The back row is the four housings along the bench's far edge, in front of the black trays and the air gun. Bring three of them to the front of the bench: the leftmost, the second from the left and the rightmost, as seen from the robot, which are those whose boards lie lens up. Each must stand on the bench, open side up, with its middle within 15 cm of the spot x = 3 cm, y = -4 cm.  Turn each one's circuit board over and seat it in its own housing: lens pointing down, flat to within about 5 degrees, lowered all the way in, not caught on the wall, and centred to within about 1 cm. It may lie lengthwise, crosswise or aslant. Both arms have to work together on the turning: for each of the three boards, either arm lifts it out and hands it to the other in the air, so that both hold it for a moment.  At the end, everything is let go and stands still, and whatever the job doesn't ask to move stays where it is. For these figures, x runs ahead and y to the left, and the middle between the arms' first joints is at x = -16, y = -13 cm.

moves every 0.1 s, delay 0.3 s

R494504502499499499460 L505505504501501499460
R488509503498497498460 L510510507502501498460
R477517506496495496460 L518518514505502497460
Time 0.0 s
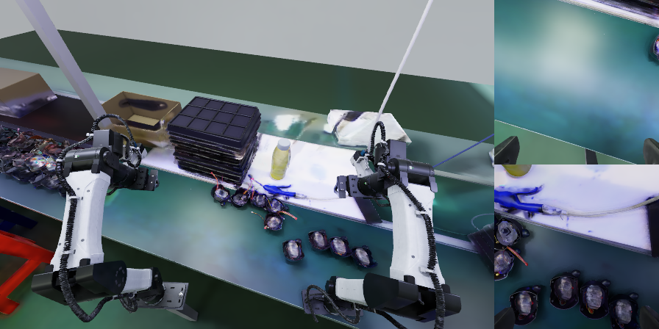C547 R590636345498590544600503498094 L414636350501590544600500497094

R472522509495494494463 L525520520509503495471
R471523511495495493472 L528517523512503495481
R473523513496496492490 L528513526514503494495
R474525515495497492500 L530512529516503493500
R473526515495497491500 L531514530516503492500
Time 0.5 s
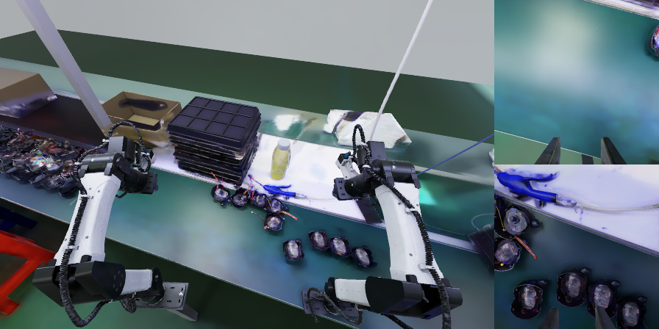C547 R579641345496592538599500511019 L420647353506591542600497493026

R483519513497500493500 L524505525514502493500
R483520512498500493500 L525503527515502493500
R480521512497499493500 L527504528515502492500
R473525513496497492500 L532513528514504491500
R479521511496498493500 L525506523512503492500
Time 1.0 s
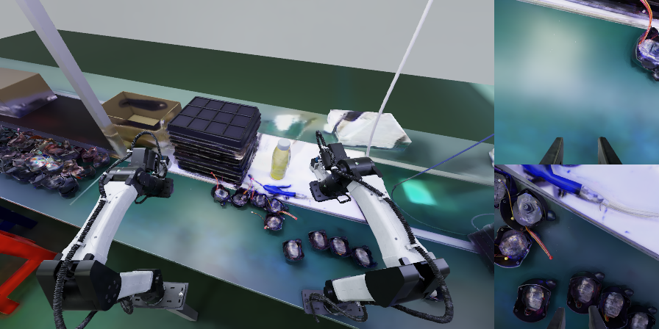C547 R567650349500595531598494521018 L429657360512586549599493489026

R480521512497498493500 L526505526513503492500
R478520512497498492500 L528508529514503492500
R472524513496496492500 L534517530513504491500
R478517512498497493500 L527512526510503493500
R478513514499497494500 L527510528511503492500
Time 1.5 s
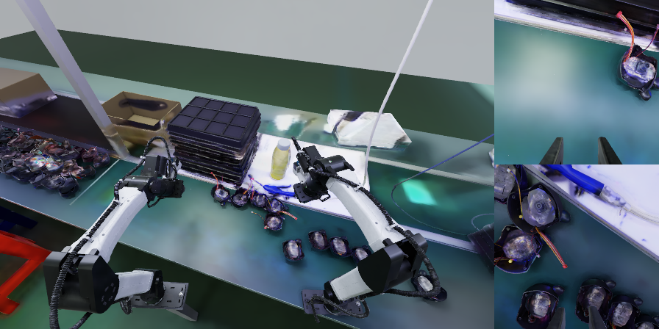C547 R556659352504597524595488530018 L438665366519580557598488483026

R476510516500497494500 L529509530513504492500
R470515517499495493500 L533517530513505491500
R476514512499496494500 L528512525510504492500
R478514512498496493500 L525506524511503492500
R479511513499497494500 L523499524512503492500
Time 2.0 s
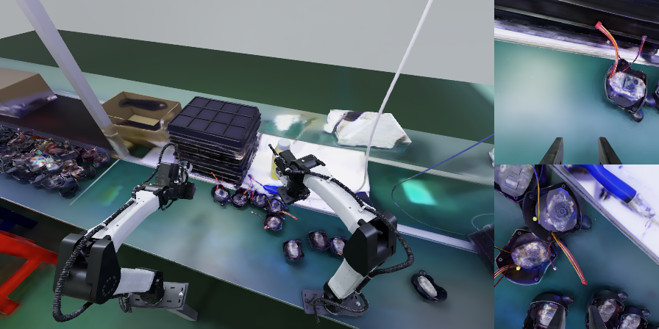C547 R544668355509598517590485541018 L447676373526575561596485478026

R478512513499497493500 L523502521510503493500
R480514508498497493500 L521504517508503494500
R487509505498498494500 L517501514507503494500
R492506504498499494500 L513498511506502495500
R496504503498499494500 L511496509505502495500
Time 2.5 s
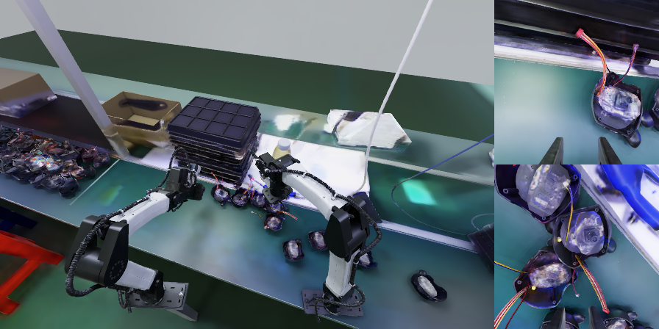C547 R533676359513598514585482549018 L454682379531569565595482474026

R497505501498499493500 L510496507504502496500
R498505499497499493500 L510498505503502496500
R499505498497499493500 L509499504503502497500
R500504498497499493500 L509499504503502497500
R501504497496499493500 L509500503502502497500
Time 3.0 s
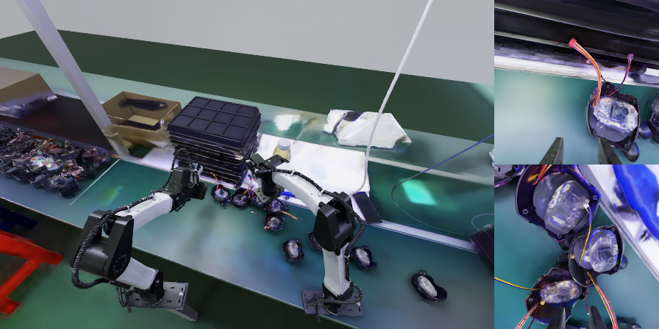C547 R528678362513598514584481552018 L455682381533566567594481473026

R503503496496500493500 L508499503502502497500
R505502496497500493500 L508499503502502497500
R506501495497500494500 L507499503502502497500
R506500495497500494500 L507499503502502497500
R507500495497500494500 L506499502
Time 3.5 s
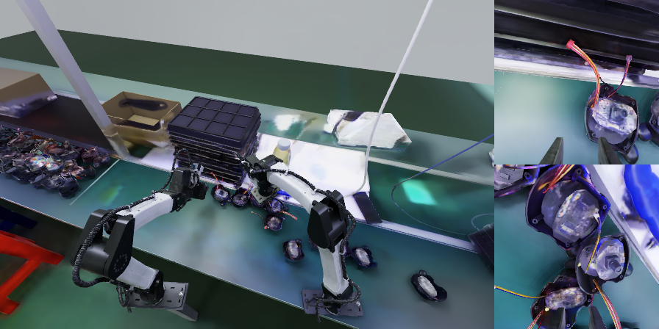C547 R525680363514598513582481553018 L456682382533566568594480473026

R507501495497500494500 L505499501
R507501495497500494500 L503498501
R506501496498501495500
R505500497499501496500
R503499498
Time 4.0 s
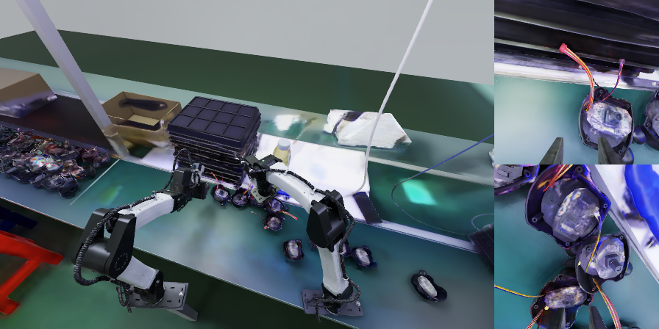C547 R526680362516598512582480554018 L458682382536564568593478471026

R502499499
hold
hold
hold
hold
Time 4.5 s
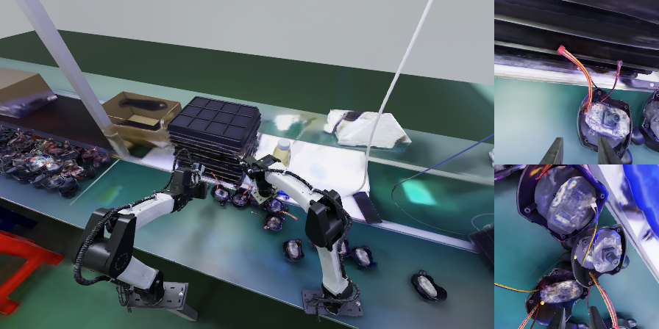C547 R527680361520597511581477554018 L458681382536563568593478471026

R500505501 L501503502
R501508501 L502506505
R503519502 L506512512
R505530503 L510515518
R505535505 L511515521
R503533509502500503500 L511509523504499500500
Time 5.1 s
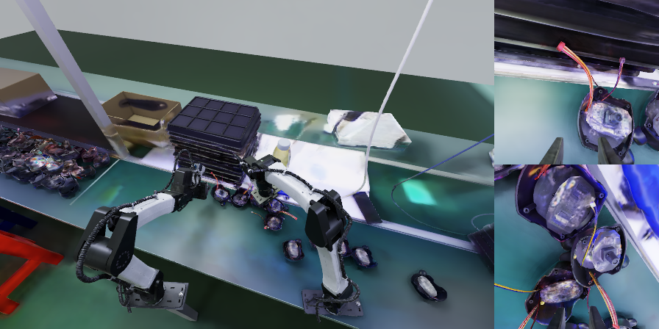C547 R527681361521597510581477553018 L458685383536565567593478471026

R502528513504500504500 L508501522506499500500
R502525514504500504500 L506498520507498499500
R502523512503499503500 L504498517507498500500
R501522511503499503500 L503499515506498500500
R501519509502498502500 L502498512505498500500
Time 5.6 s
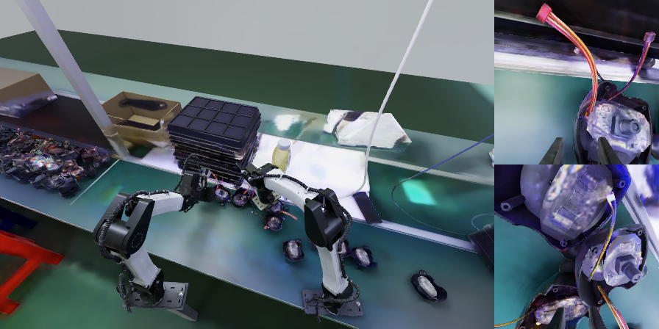C547 R530692360522597508582477553018 L462695386538567564592477470026

R502516508 L500497511504497500500
R502512507 L498495509504497501500
R503510506 L498495508503497501500
R503509505 L497495507503498501488
R503508505 L497496507503497501488
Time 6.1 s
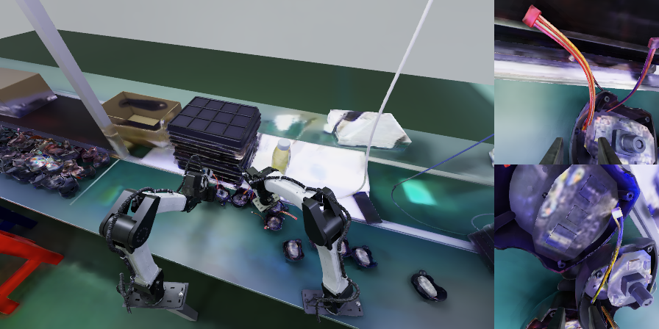C547 R529696362521597510582477552018 L464697388539565565592476469026

R503508504500498501491 L497496507503498502489
R502506504500499501491 L497497506502498501495
R500504503500499501493 L498497504501499501495
R499503501 L499497504
R499502499500500501494 L499497503501499500492
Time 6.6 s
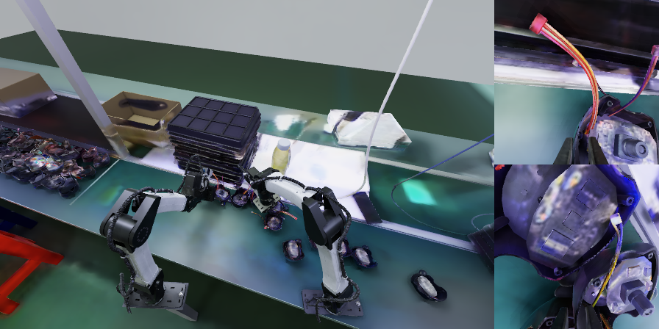C547 R530698363520597510582477553009 L464697389537564567593478470010

L500498502501500500494
R500496499 L500493502501500500495
R500492498 L500489501501500500495
R500480498 L500478501500500500495
R500468499 L500469499
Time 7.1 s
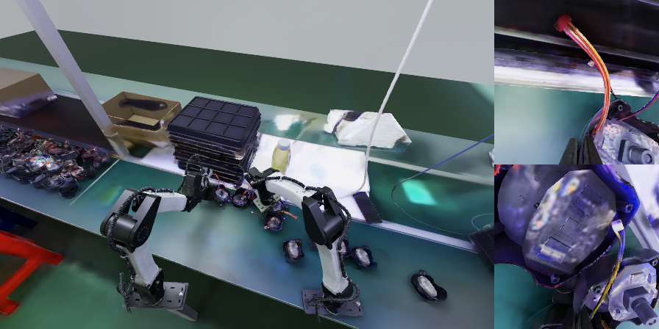C547 R530698363520597511582477553003 L463696389537564567593478470006

R500455499 L500465497
R499447499 L499463495
R502454496 L499472494
R504464492 L499483493
R506472490 L498490492
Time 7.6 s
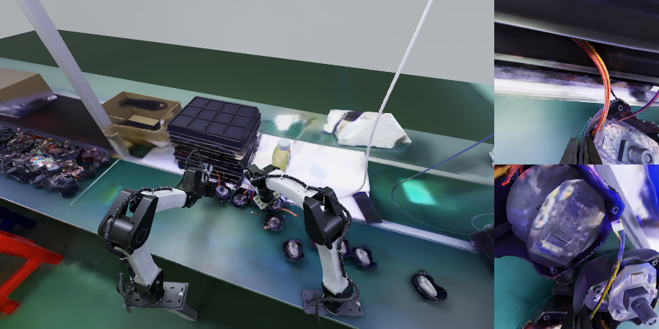C547 R529691365519597512582477553003 L464689392536564568593478470006

R504473492 L498490493
R503472494 L499488494
R502473495 L499487495
R502477495 L500488496
R502479495 L500491498
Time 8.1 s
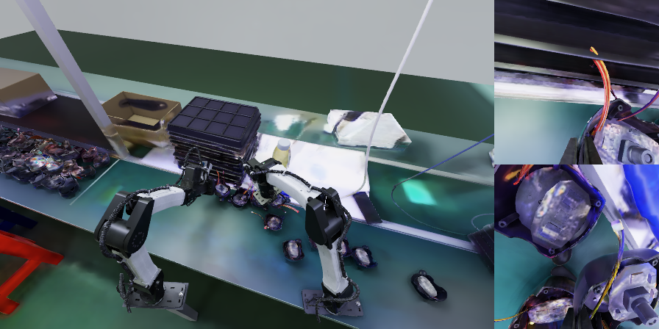C547 R530686364520597511582477553003 L464688391536565567593478471006

R502480496 L500497499
R501481497
R501481497
R501481497
R501483497
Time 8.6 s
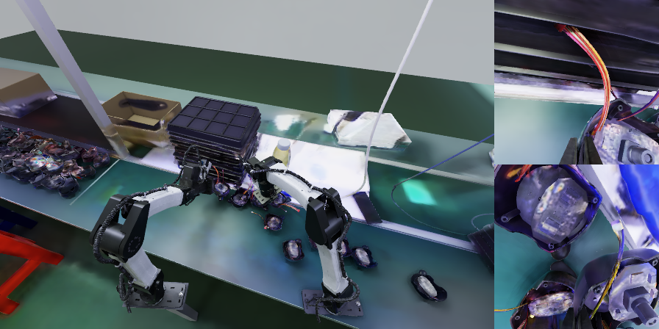C547 R530684364521597510581477553003 L463685390536564567593478471006

R501488496
R501491497
R500492498
R499493500
R498495501
